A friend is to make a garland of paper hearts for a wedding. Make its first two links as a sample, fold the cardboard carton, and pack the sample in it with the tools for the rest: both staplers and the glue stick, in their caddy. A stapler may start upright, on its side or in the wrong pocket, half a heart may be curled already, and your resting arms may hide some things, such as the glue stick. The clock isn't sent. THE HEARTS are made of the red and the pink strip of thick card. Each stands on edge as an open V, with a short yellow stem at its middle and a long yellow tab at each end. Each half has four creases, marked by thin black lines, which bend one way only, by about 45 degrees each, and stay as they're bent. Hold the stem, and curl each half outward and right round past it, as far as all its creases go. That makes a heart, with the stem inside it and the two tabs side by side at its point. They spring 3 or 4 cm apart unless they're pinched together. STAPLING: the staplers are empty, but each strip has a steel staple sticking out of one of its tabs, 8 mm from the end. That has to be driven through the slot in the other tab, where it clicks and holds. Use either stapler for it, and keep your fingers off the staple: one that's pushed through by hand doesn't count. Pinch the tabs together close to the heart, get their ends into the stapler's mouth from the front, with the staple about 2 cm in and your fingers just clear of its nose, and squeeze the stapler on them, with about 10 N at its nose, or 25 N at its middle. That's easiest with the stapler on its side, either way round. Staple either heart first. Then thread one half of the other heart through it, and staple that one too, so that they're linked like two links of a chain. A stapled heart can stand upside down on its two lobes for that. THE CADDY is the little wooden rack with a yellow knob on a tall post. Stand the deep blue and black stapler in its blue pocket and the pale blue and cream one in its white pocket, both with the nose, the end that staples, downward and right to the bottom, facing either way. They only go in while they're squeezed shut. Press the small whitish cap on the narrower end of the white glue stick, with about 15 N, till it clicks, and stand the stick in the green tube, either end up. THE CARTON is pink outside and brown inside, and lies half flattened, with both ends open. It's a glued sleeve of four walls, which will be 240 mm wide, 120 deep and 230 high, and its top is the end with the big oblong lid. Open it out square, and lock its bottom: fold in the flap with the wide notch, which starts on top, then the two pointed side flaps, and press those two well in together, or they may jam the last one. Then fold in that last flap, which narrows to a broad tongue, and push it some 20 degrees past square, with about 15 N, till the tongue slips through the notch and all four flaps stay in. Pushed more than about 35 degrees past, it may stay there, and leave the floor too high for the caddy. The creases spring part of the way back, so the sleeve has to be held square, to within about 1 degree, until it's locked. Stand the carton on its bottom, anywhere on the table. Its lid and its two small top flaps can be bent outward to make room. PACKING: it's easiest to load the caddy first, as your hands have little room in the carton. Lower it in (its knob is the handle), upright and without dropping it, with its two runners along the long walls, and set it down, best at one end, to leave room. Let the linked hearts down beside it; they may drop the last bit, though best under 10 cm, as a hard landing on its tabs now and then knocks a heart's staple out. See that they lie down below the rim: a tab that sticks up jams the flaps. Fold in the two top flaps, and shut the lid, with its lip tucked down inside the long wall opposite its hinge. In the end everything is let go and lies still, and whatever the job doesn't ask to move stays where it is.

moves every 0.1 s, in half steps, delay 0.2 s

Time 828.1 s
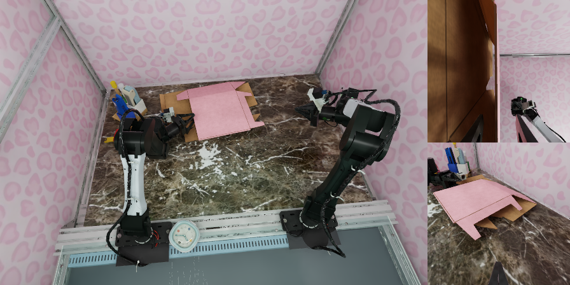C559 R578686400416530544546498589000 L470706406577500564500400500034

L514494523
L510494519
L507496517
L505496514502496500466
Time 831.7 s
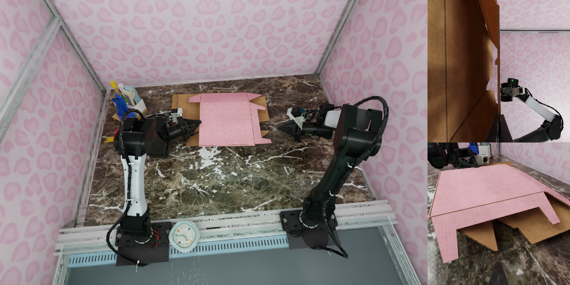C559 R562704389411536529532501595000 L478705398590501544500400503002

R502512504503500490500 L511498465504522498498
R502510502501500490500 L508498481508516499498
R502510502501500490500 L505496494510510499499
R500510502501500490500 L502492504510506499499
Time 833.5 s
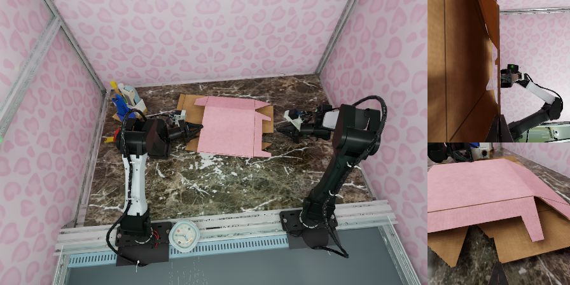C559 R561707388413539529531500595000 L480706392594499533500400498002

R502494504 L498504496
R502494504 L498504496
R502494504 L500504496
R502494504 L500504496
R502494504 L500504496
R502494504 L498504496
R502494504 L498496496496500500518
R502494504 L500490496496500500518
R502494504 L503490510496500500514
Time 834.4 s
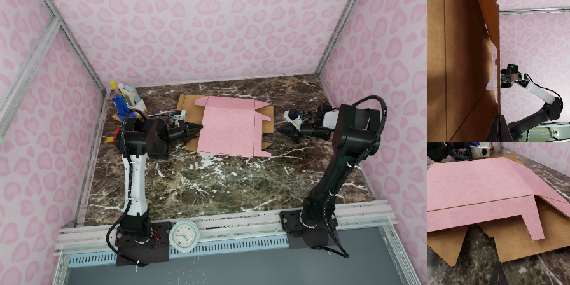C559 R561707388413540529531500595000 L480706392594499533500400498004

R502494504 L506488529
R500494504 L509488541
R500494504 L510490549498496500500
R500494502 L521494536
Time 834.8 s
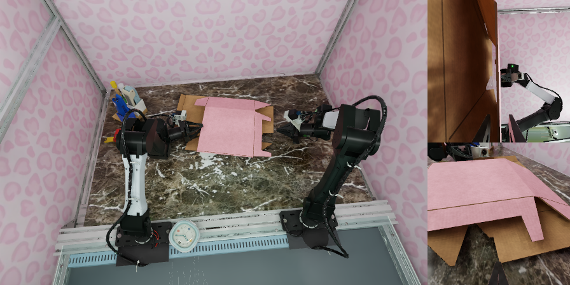C559 R561707388413540529531499595000 L480706393595500532500400500020

R500494502 L534500523
R500494502 L537500513
R500494502 L533494515
R500494502 L517492517502494500500
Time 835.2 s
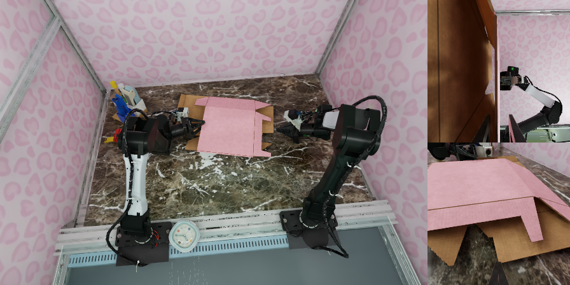C559 R561707389413540529531499595000 L483706396595500532500400501020

R500494502 L508492519502492500500
R500496502 L505496516504494500481
L505500514504494500480
L505500514504494500493
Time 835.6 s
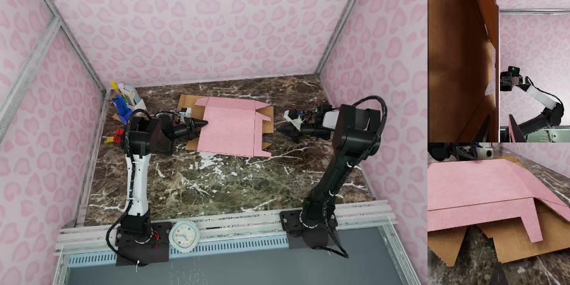C559 R561707389413540529531498595000 L485706396595501532500400502013

L505502514
R500494498 L499470510506496499500
R500490496502498500500 L495442506510496499500
R500490496 L495442506510496499498
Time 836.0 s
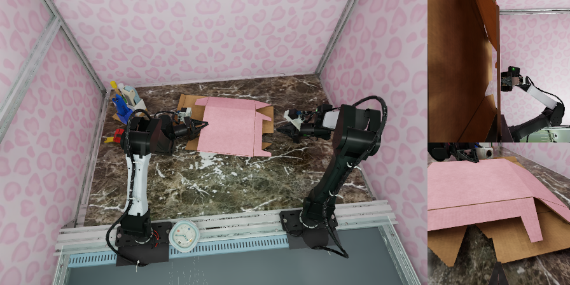C559 R561707389413540529531498595000 L485706396595500532500400501002

R501494492 L488444495510498499498
R501498490 L483450486512500499498
R501498488502496500500 L481466482510502499498
R499500488 L481480484510502499499
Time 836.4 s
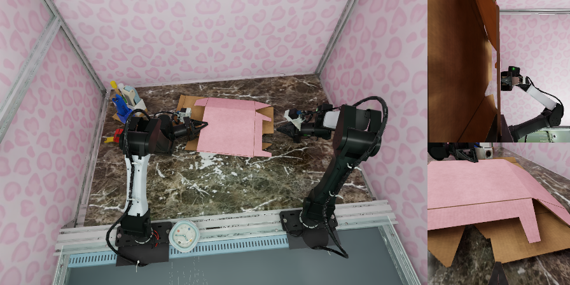C559 R561706388413540529531498595000 L485705395595501532500400502002

R501500488 L485490489508502499499
R501500490 L489494489506502499499
R501500490 L493498491
R501500488 L494498501508500499498
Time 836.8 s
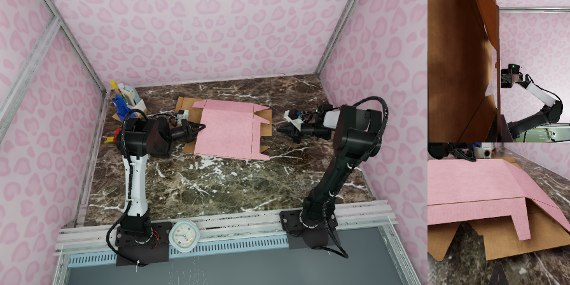C559 R561706387413540528529497596000 L482705392595501532500400502002

R501502484498498502500 L497496512510500499499
R501504484 L497494514508500499498
R501508484 L497496510
R501510486 L497498506502498500498
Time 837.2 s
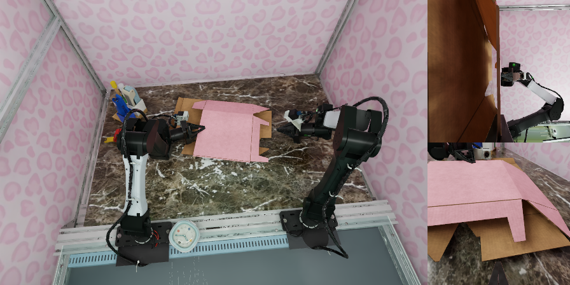C559 R561705387413540528529496596000 L482706391595500531500400501002

R501512488494498503500 L496502502
R501512488494500503500 L496502502
R501510488494500503500 L496502502
R501510490 L496502502
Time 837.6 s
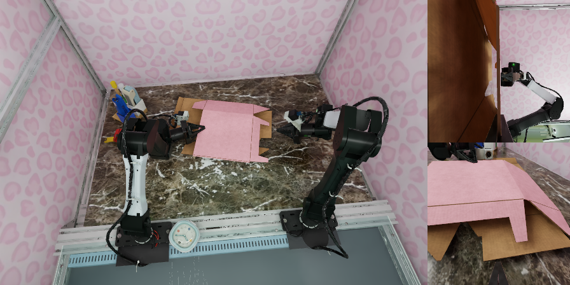C559 R561705386413540527528496596000 L482706391595500530500400500002

R501510490 L496502502
R501510490 L498502502
R501510490 L498502502
R501510490 L498502504
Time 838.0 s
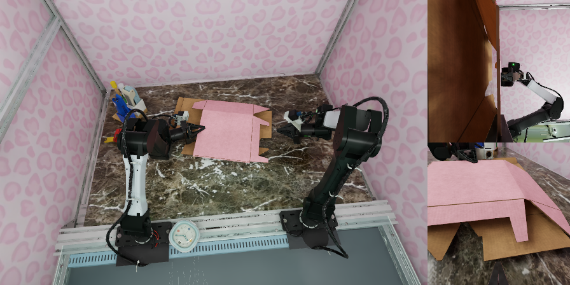C559 R561705386413540527528496596000 L482706390595500531500400500002

R501510490 L498502502
R499510490 L498502502
R499510490 L498502504
R499510490 L498502504
R501510490 L498502504
R499510490 L498502504
R474522500 L498502504
R447532511 L498502502
R451530512496498502500
R446534519
R452540524
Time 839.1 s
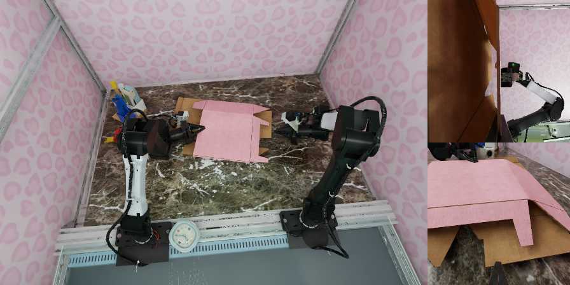C559 R557707386412540526527497596000 L482706390595500531500400500002

R450550520496506502500
R446548515496504502500
R452538518498506502500
R458528520498506500500
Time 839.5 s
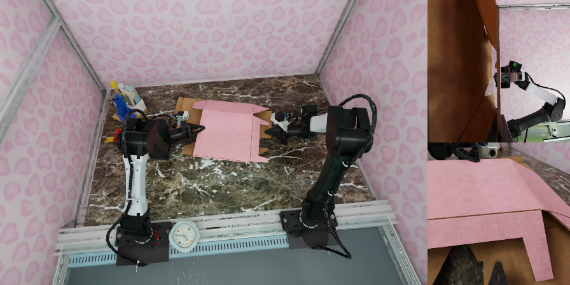C559 R547711388411540524525498597000 L482706390595500531500400500002

R460524519
R460524517
R467524511
R473522508
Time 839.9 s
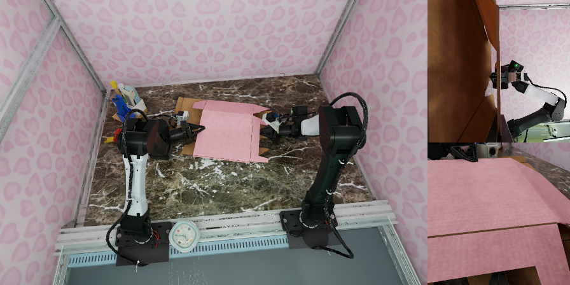C559 R540713390411540524526498597000 L482706390595500531500400500002

R484526503496504500500 L504502500
R490530497494504497500 L506502499
R497536492490504497500 L506502499
R501542490488504495500 L506502499
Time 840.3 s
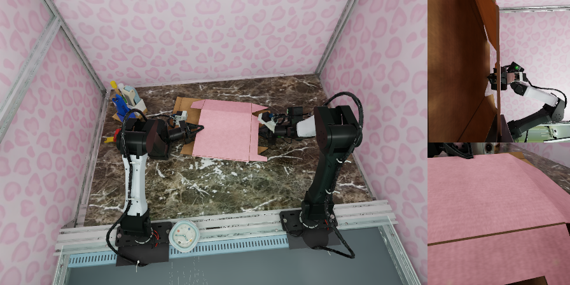C559 R537715391412541526528499596000 L481706391595500532500400499002

R505546488487506493500 L506504499
R505554484485506491500 L506502499
R505552484485506491500 L508484505
R505550484485506491500 L509462513500502500499
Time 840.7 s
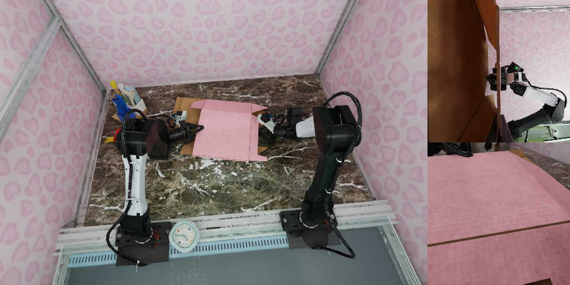C559 R537716391413541526528500596000 L481706391595500532500400499002

R505550484485506491500 L510448523
R505548484485506493500 L509432531504502498498
R505548484485504493500 L511420539
R505548484485504493500 L512408545506500497498
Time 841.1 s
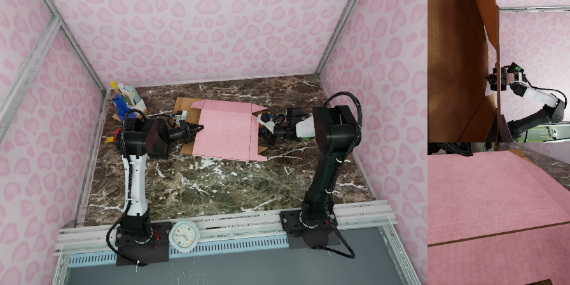C559 R537716391413542526529500596000 L481706392595501531501400500002

R506546482485504493500 L512402549506500497498
R504546482484504495500 L511402553505498494499
R504546482484504495500 L511406555505498494498
R504544482484504495500 L513408557504496496499
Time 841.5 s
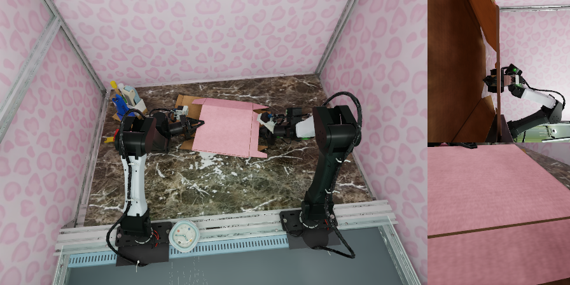C559 R537716391413542527529499596000 L481702396596501529501400500002

R504544482484502495500 L513410559502496496498
R504544480484502495500 L513414559502494496498
R504544480484502495500 L513420561502494496498
R504542482484502495500 L513426561502494496499
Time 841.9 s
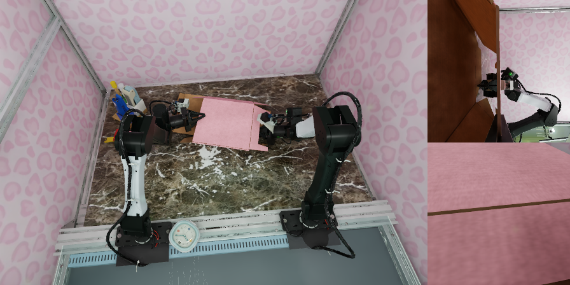C559 R537716391413542527530498596000 L482697402596501528501400500002

R504542482484502495500 L513436563500492496498
R504542482484502495500 L511448563500492496498
R502540482486502497500 L510462565500492498499
R502540482486502497500 L512474567500492498498
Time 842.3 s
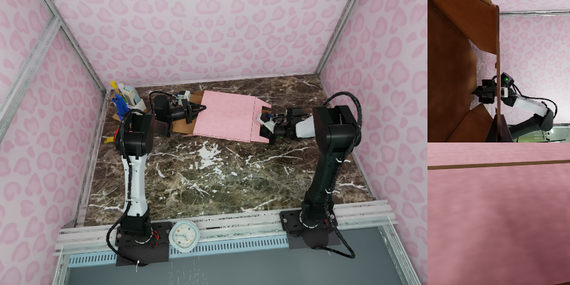C559 R537716391413542527529498596000 L484692409596501528501400500002

R502540482486502497500 L512480569500492500499
R504538482484502495500 L512482571500490500499
R504538482484502495500 L510496571496488500498
R504538482484502497500 L508510569490486501499
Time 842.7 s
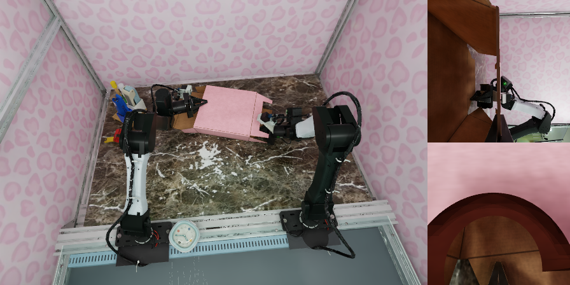C559 R537716392413541528529498596000 L485691416597500525500400500002

R504536482486502497500 L504530567484484503498
R503536484486502497500 L501554562478480504498
R503536484486502495500 L497568554472480504499
R503536484486502495500 L496580546467478505498
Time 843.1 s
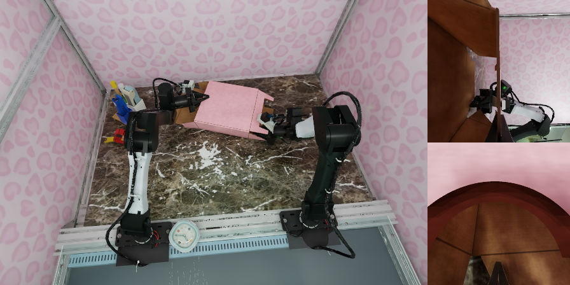C559 R537716392413541527529498596000 L487691423597500523500400500002

R501526486490500497500 L496584544467478505498
R499516492494500499500 L496586544469478505498
R510500499496498502500 L498578552474478504498
R524484506 L499572558478480504498
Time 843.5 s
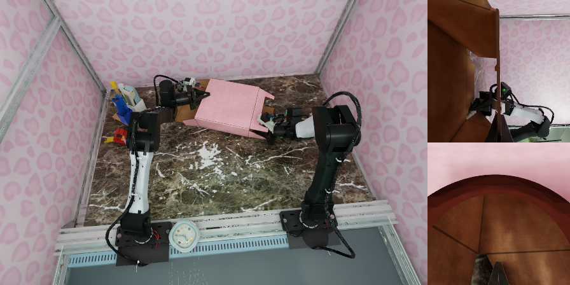C559 R537716392413541527529498596000 L487690426597500522500400500002

R539468515 L502568564482480502499
R550452520502500504500 L502562568486482503499
R554436523507500509500 L502546566490482501499
R553428519509498511500 L503528562492482501499
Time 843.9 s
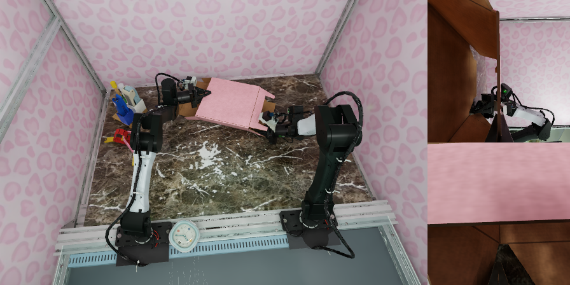C559 R540716393414544526530502595000 L488694431597500522500400501002

R558424521511500511500 L499532558492480501499
R566422526513502511500 L497544554492480503499
R570426522513504511500 L496548544494480503499
R568430522511504509500 L495550536494480503499
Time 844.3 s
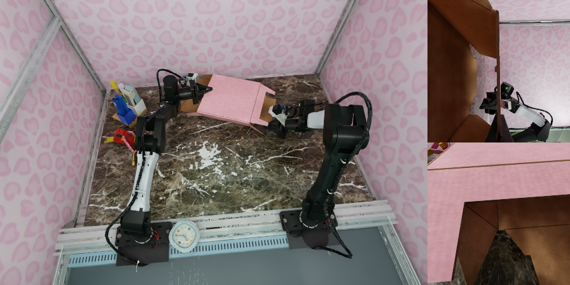C559 R550710397414543529534503594000 L490693436598499521499400500002

R549450514511502509500 L492546519494480503498
R529468511511500509500 L489540507494480503498
R510478503509498509500 L489532491492480505498
R504480502509496507500 L487522483492480505499
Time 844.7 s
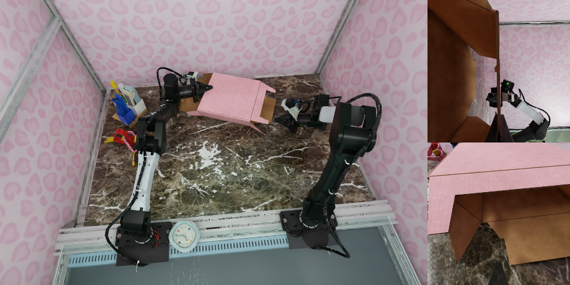C559 R561704400415541534538502592000 L490692437598499521498400501002

R504482504509496507500 L486514477488480503498
R504482504509498507500 L486504475486482503499
R503480506509498507500 L486492471484482501499
R503480508509498507500 L486476473488484501498
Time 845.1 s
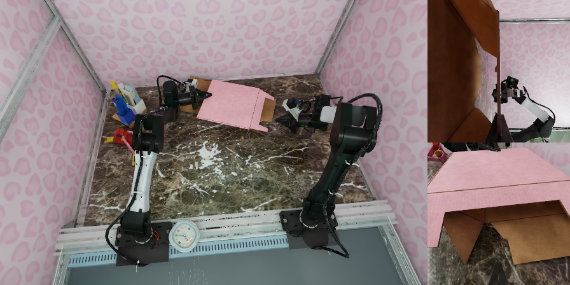C559 R561704400415541534538502593000 L489698430597501523501400502002

R505480508509498507500 L489456483494486499498
R505480506509498507500 L491444485494490497498
R505480508509498507500 L491448483496494498498
R503480508509498507500 L494448481496496498498
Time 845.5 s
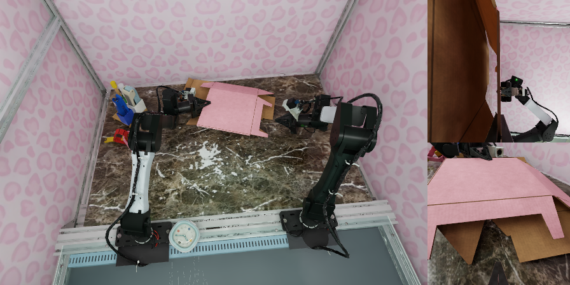C559 R561704400415541534538502593000 L487703423596504528502400507002

R505480508509498507500 L495448490
R505480508509498507500 L495444494498498496498
R505480508509498507500 L496440496500498496498
R505480508509498507500 L497436494502498496498
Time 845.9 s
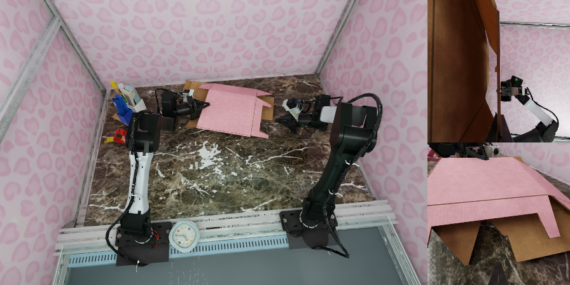C559 R561704399415540534538502593000 L487702421595505530503400508002

R505480508509498507500 L498428498504498496498
R505484508510500505500 L498424502506500495498
R501488506508500503500 L500424504508500495498
R500494504 L499424506508500495498
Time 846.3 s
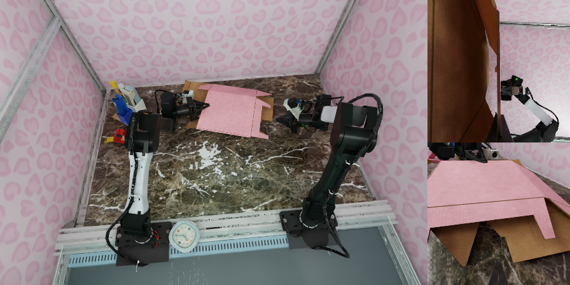C559 R561703400414538534537501593000 L486702419595505530503400508002

R500496502 L499424506508500495498
L499424506508500495498
L500424504508500495498
L499424506508500495498
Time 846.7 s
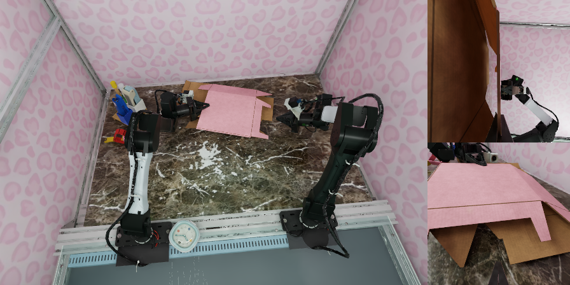C559 R561702400414537535537500593000 L486702419595505530503400508002

L500428504508500497498
L500432504510500497498
L500432504510500497498
L500434504510500497498
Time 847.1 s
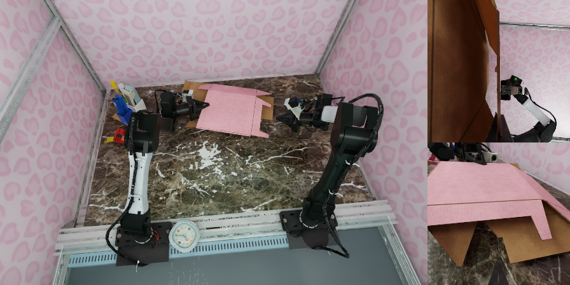C559 R562702401414537535537499593000 L486701420595505530502400509002

L500434504510500497498
L500434504510500497498
L500434504510500497498
L500434504510500497498
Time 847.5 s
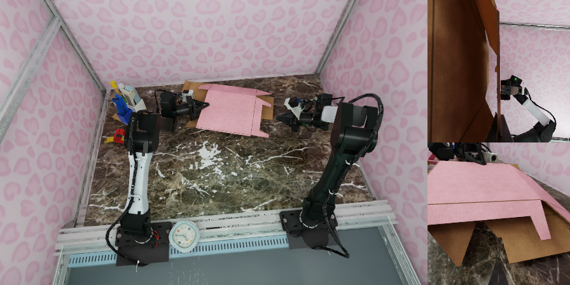C559 R562702401414537535537498593000 L486701420595505530502400509002

L500434504510500497498
L500434504510500497498
L500440504512500497499
L502456502510500499498
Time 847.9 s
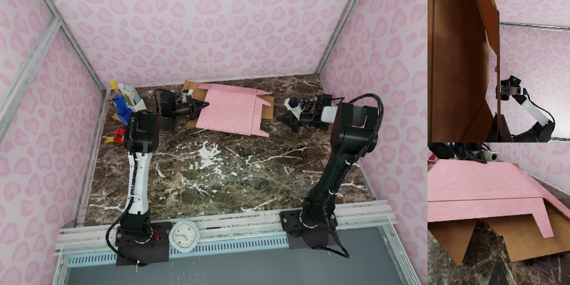C559 R561702401414537535537499593000 L486699420595504531501400510002

L502478502508500499498
L502494500
hold
hold
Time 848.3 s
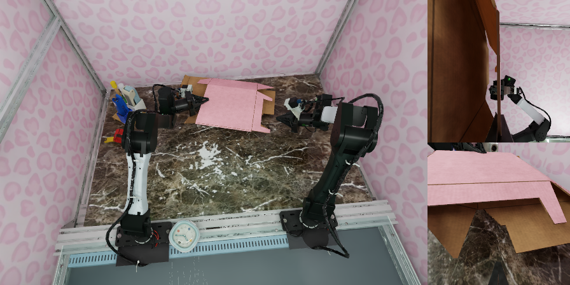C559 R561702401414537535537499593000 L486693420595502531500400507002

hold
L502496500506500501498
hold
hold
hold
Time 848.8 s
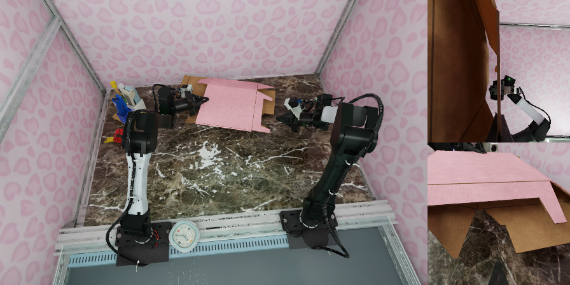C559 R561702401414537535537499593000 L486693420595502531500400507002

R520450504504502500500
R541398510508506501500
R542402508493516509514
R530430505478522520508
R505492506451528534510 L497470490508500501498
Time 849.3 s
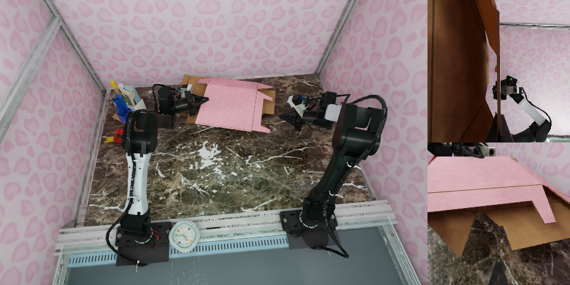C559 R565695401415536538540499591001 L486693420595502531500400506002

R496536520432534544500 L494440479512498499498
R495542536427538552511 L490434471512498499498
R496536550431540554508 L490436471514496499498
R495528556435538559511 L488454473512496499498
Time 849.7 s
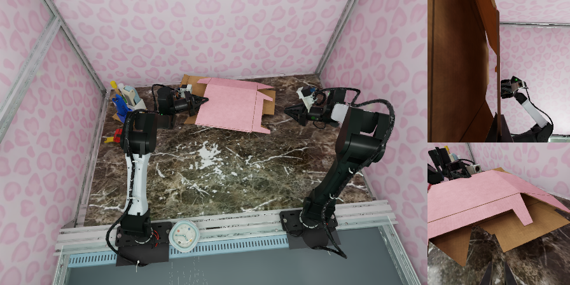C559 R568690402416532544552523582014 L486690418595502531500400504002

R493516558439534561508 L488474473506494499498
R491508559442530563511 L486484475502494498498
R491504559444526563507 L486480475502494498498
R492490566448520564500 L488474481504494498499
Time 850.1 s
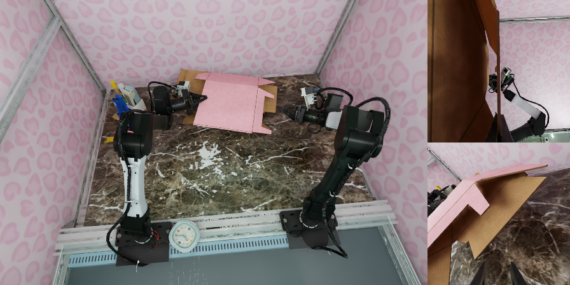C559 R568694407418524551554563556028 L485682412595499532500400498002

R494478572454516564500 L489474485504494498498
R494476570454512564500 L492504497498496500499
R494476570456510564500 L494534503490496501498
R495478556465506555500 L493540507488496501498
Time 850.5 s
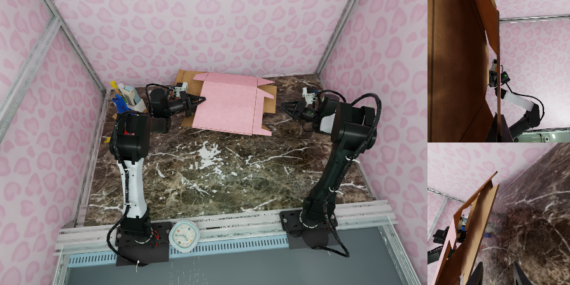C559 R568696414417513554532591526033 L484679409594498533500400496002

R494480544474504546500 L495538506488496501498
R492492523483504529500 L495540506488498501499
R491502509491504515500 L495538506488498501499
R490504505499504506500 L495538506490498501498
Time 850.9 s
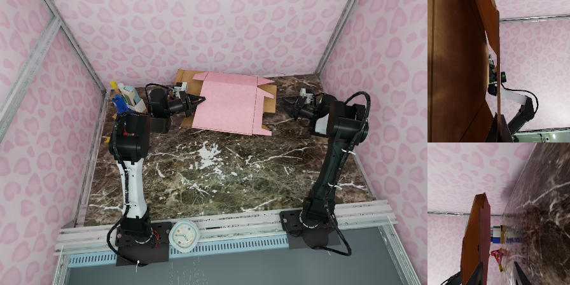C559 R568696420416503555505600503033 L483679408594498533500400496002

R491510507 L495538506490498501498
R493510509506506501500 L495538506490498501498
R493510511506506499500 L495538506488498501499
R493512511506506499500 L495538506488498501498
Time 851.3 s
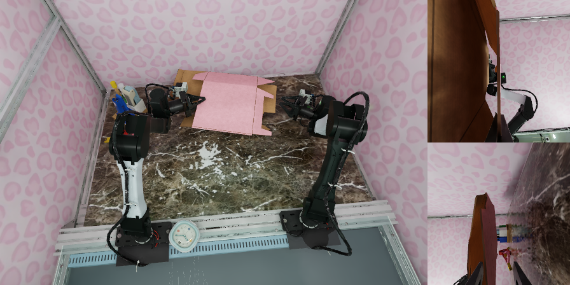C559 R567695420416501554500600498033 L483679408594498533500400496002

R493512511506506499500 L495536506490498501499
R495512512506506497500 L497536506490498501499
R495512512508506497500 L497536506488498501499
R493512511508506497500 L497536506488498499499
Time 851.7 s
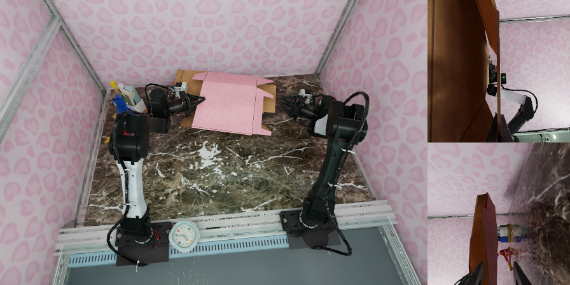C559 R567694420416501554499600497033 L483679409594498534500400496002

R493512511508506497500 L497536506488498499498
R495512512508506497500 L497536506488498499498
R495512512508506497500 L498534504490498499498
R495512512508506497500 L498532504490498499499
R495514512508506497500 L498528504490498499499
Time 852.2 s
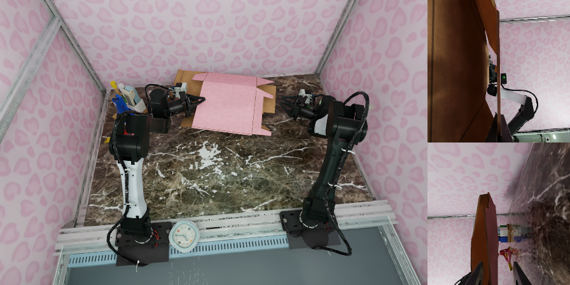C559 R567694420416501554499600497033 L483680409594499534500400496002

R495514512506506497500 L498520504492498499499
R495512512506506497500 L498518504494498499498
R497510512506506497500 L498518504494498499498
R499510512506506497500 L498518502494500499498
